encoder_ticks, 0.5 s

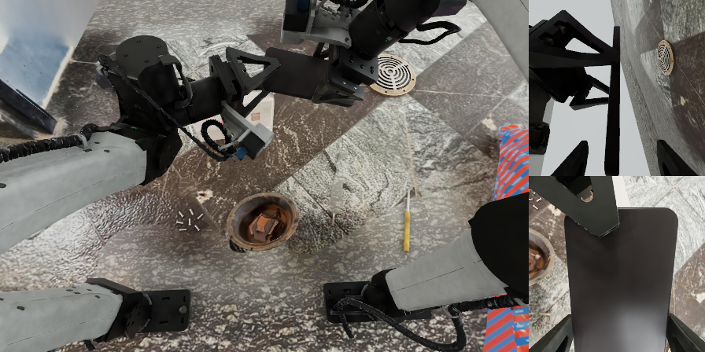R joints 8 101 103 -78 -24 -74, 355 -113 243, 17 44 -88, 98 -12 13, 80. L joints -20 89 43 40 44 106, 353 -27 241, 42 -90 -8, 15 15 -98, 62. Camera 49 -3 564, 38 -3 -93, -4 -100 2
2136,3192,3222,1158,1772,1206,80,1818,3059,2534,2503,2553,3252,62

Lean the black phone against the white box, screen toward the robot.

2144,3195,3228,1162,1803,1236,61,1818,3059,2534,2503,2553,3253,61
